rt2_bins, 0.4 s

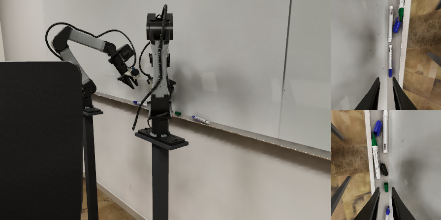R 262 -40 77, 45 28 -85, 89 -4 46, 26. L 255 230 116, 50 -23 -84, -86 -3 -50, 28. Camera -624 -1083 330, 63 75 -22, 77 -64 0

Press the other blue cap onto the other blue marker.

0 128 86 127 139 116 122 186 128 104 117 135 126 109 181
